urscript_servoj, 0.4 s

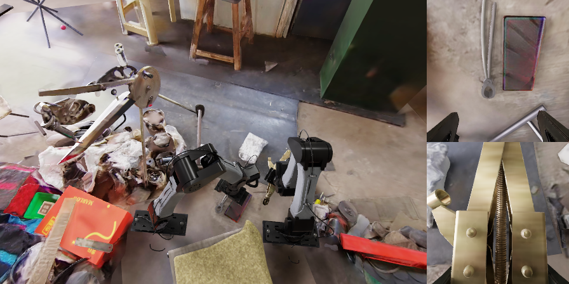R joints 6 128 18 53 9 28, 286 -253 83, 55 -10 -83, -39 -91 -14, 71. L joints -60 119 59 -31 0 -32, 156 -22 132, -1 1 -100, -47 -88 -1, 88. Camera -165 49 1137, 51 2 -86, 8 -100 2
servoj([0.0985, 2.2317, 0.3091, 0.9273, 0.1592, 0.4935]) # right
rq_move(57) # right
servoj([-1.0544, 2.0731, 1.0211, -0.5334, 0.0038, -0.5669]) # left
rq_move(12) # left

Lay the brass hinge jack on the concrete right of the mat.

servoj([0.0990, 2.2317, 0.3175, 0.9321, 0.1643, 0.4906]) # right
rq_move(172) # right
rq_move(9) # left
